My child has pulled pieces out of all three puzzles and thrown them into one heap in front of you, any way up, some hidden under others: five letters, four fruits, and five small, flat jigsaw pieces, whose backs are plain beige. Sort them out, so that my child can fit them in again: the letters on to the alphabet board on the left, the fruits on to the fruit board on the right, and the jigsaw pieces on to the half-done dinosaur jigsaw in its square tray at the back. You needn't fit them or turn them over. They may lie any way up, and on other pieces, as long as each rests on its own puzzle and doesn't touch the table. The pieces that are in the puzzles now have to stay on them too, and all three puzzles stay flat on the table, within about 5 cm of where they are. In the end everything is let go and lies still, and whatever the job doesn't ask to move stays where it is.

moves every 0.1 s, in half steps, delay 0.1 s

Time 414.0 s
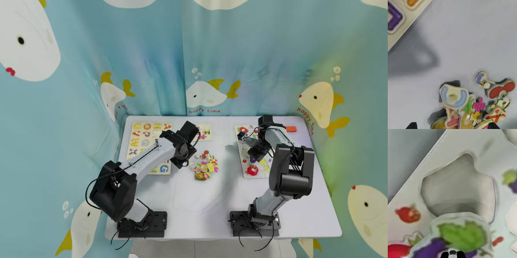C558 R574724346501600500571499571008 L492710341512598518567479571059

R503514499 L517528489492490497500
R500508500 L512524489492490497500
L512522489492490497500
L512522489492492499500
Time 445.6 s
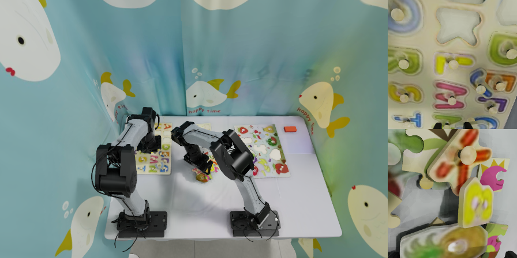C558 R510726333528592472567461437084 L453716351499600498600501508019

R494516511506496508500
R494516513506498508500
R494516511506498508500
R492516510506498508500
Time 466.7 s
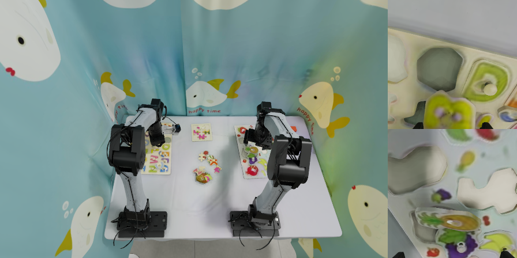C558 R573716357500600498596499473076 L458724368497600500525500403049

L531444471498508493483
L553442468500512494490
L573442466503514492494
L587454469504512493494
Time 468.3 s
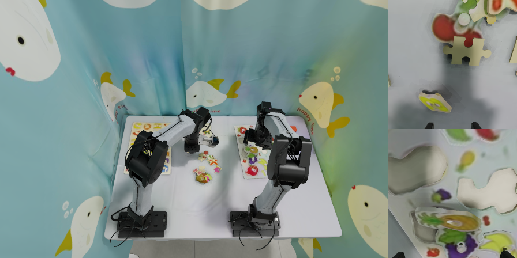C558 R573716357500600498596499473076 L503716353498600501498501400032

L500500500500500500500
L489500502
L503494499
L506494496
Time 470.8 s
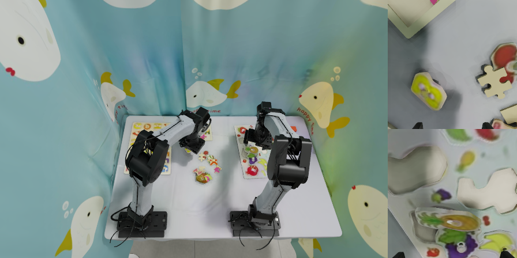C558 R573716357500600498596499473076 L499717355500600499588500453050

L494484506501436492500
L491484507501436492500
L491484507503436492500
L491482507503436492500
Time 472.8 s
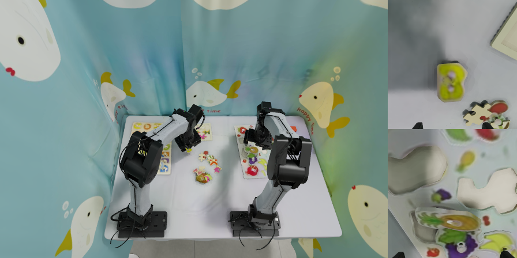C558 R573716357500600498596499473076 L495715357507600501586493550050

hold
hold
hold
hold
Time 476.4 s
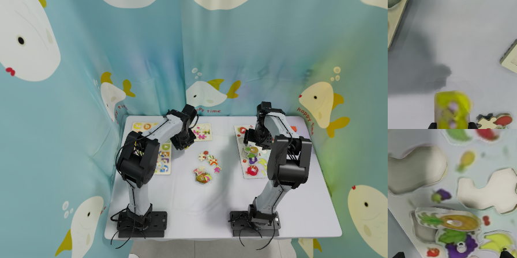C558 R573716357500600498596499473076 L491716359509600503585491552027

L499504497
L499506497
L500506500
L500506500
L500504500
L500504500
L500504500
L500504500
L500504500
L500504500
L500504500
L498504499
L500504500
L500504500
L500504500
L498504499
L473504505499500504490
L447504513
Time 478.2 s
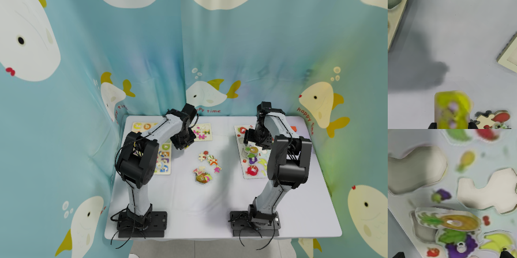C558 R573716357500600498596499473076 L491716359509600503585491552027

L426504519496500505490
L416504517496504507490
L418504512495508509490
L421502513495510509490
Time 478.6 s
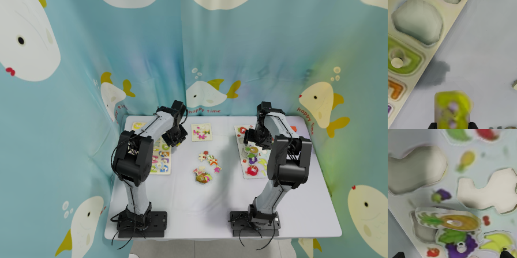C558 R573716357500600498596499473076 L478717363507600502583493555027

L421504515497510509490
L419506519496510511490
L426524517496510511490
L434540513496510511490
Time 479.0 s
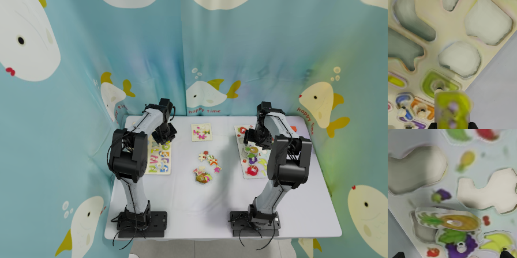C558 R573716357500600498596499473076 L466718366505600499584497555027

L457542508499508510505
L475538504502508507500
L487528500502508505500
L492522499501506504500
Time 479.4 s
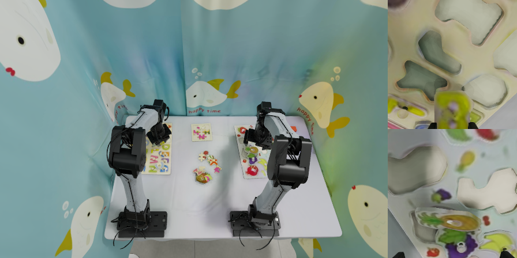C558 R573716357500600498596499473076 L461724367503600498585499553027

L492516499501504504500
L492514499
L491514501501502504514
L492512499501502504511
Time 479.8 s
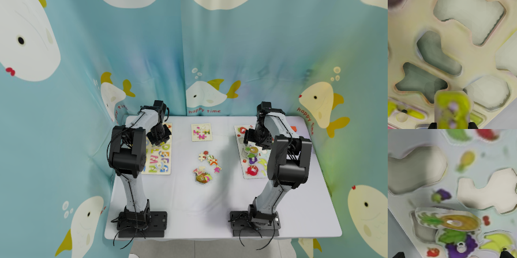C558 R573716357500600498596499473076 L461724367503600498585499552030

L492500499501502504506
L492486497
L506464483499504504493
L517444474499504504494
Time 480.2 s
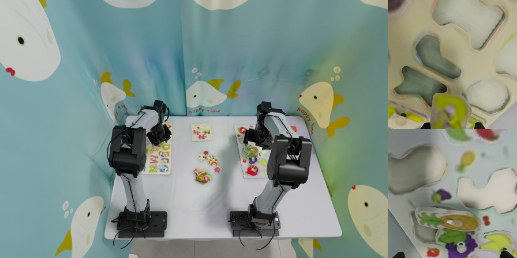C558 R573716357500600498596499473076 L461724366502600497585500552035

L545442469501506503500
L567440470506506502500
L583452474508504503500
L583464474506500502500
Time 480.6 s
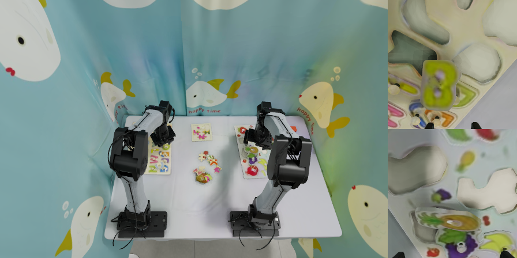C558 R573716357500600498596499473076 L470720362501600496588501547032

L581472475506498502500
L577474478506496502500
L579474479506496502500
L581474481506496502500
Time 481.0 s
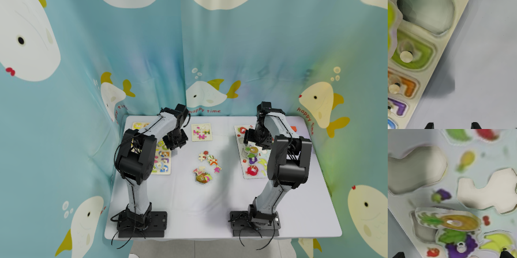C558 R573716357500600498596499473076 L485719356500600496589502545032

L581476479506496502500
L580484477
L578490476501496504500
L578496476499496504500
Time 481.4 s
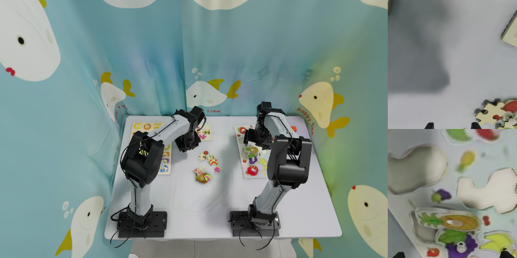C558 R573716357500600498596499473076 L498716353501600498590500543032

L578496476
L577494474501496504500
L551492480501496504500
L546492482501496504500
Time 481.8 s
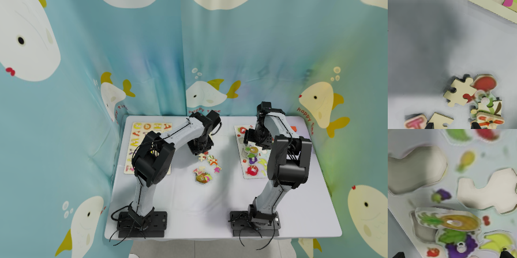C558 R573716357500600498596499473076 L511717350501600498591500541032

L539494484500496506500
L543494485501496504500
L531496485
L524494485
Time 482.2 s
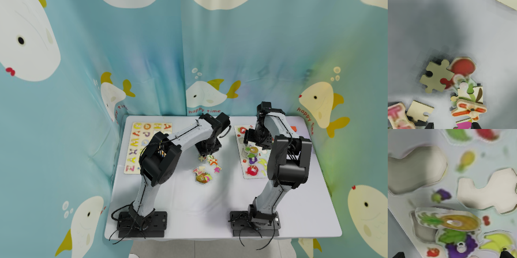C558 R573716357500600498596499473076 L518717348500600498591501541032

L521494488
L524494491501498504500
L520496490
L519496488
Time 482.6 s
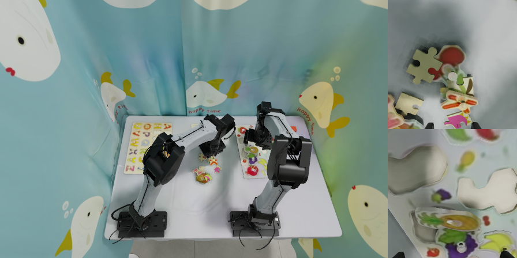C558 R573716357500600498596499473076 L521716347500600498591501542032

L515496488
L516494491
L515496493
L511496493
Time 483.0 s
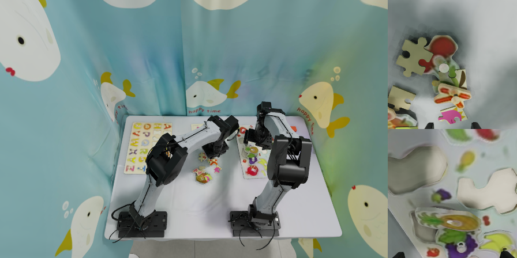C558 R573716357500600498596499473076 L524716346500600498591501542032

L504496495
L499496496
L499496496
L499496496
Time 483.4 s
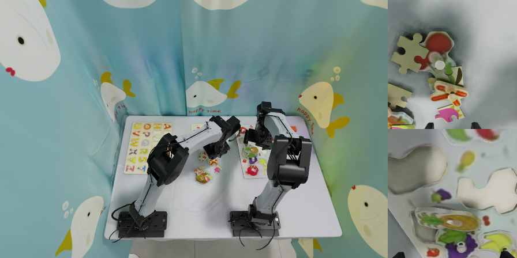C558 R573716357500600498596499473076 L525716346500600497591501542032

L499496496
L501496498
hold
hold
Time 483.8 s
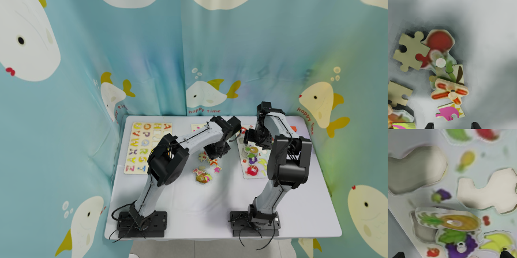C558 R573716357500600498596499473076 L525716345499600498590502543032

hold
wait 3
L498522495
L496544492
L496558492
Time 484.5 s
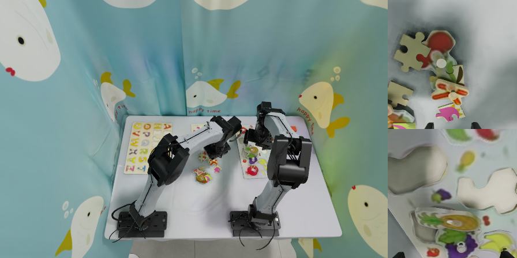C558 R573716357500600498596499473076 L524718345498600498590503543032

L498560495
L503548503
L505538504
L505526504
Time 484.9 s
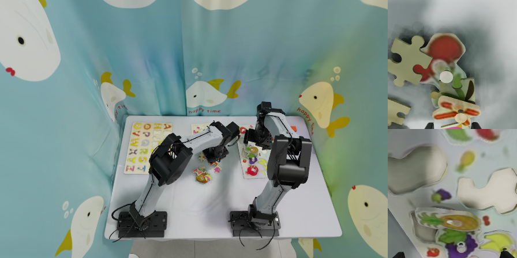C558 R573716357500600498596499473076 L524725344497600497590504542032

L503518503
L500514500
L499512497
L497512497
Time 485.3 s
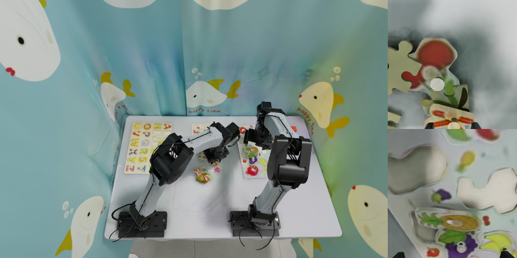C558 R573716357500600498596499473076 L525726345499600498590502543032

L495512496
L495510496
L495510496
L498506499498502499474
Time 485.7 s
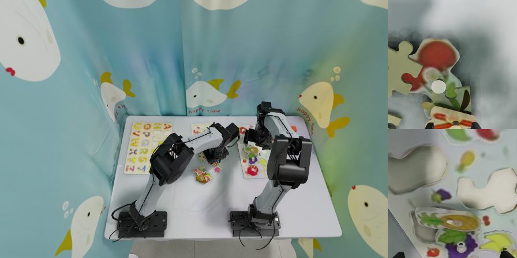C558 R573716357500600498596499473076 L524727344498600498590503543032

L500504500498502499474
L500502500498502499487
hold
L500492500
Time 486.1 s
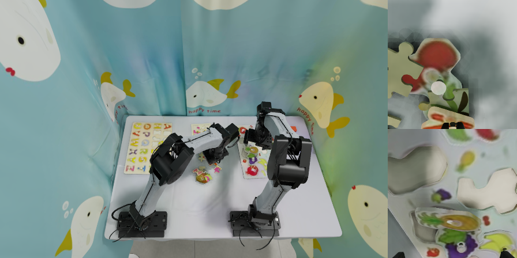C558 R573716357500600498596499473076 L524727345498600498590502543007

L504482501
L502466501
L499450502
L485438506
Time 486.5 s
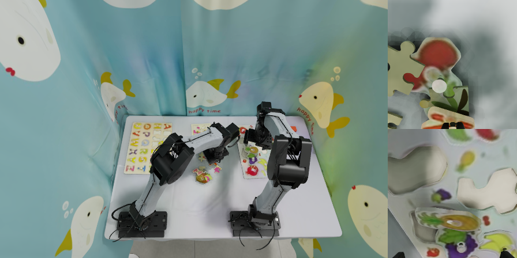C558 R573716357500600498596499473076 L524726344497600497590504542007

L471430509
L474438508
L484440509504500493500
L498446506507502492500
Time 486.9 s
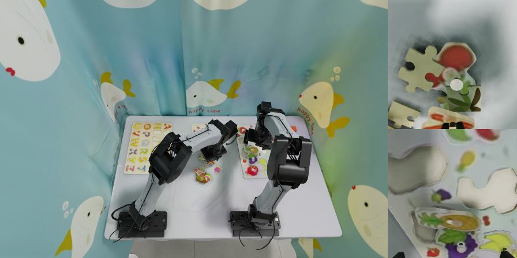C558 R573716357500600498596499473076 L520723345495600495590507542007

L504452506507502492500
L503458503504502493500
L503458503504502493500
L504462506504502493500
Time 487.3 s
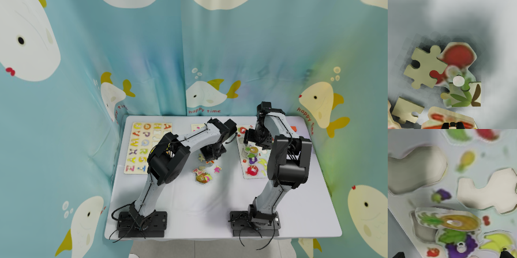C558 R573716357500600498596499473076 L520721345495600495591506542007

L504470506504500493500
L504486506
hold
L500506500
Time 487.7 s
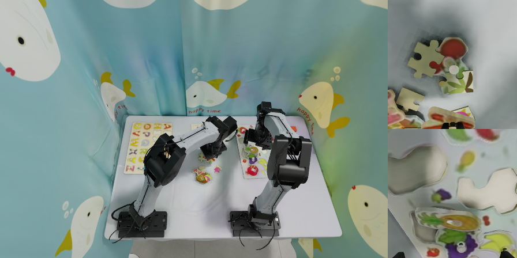C558 R573716357500600498596499473076 L521716346498600498591502542007

L500506500
L500506500
L500506500
L500506500
L500506500
L500506500
L500506500
L500504500
L500504500
L500504500
L500504500
L500504500
L500504500
L500504500
R479500488500484500478 L474504514499504502494
R457498477500466500478 L448504529499506502494
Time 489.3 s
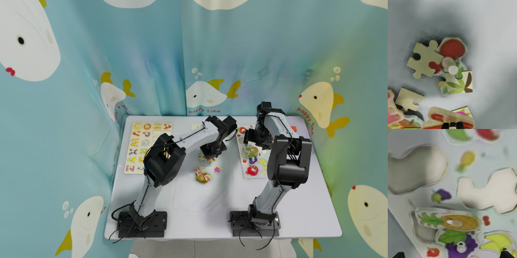C558 R573716357500600498596499473066 L521716346499600498591502542007

R438498466500452500488 L427504540499510502494
R430492465502446501500 L417500543500512500494
R431490468504444501500 L422490543503516497494
R435494469504444501500 L428482543506518496494
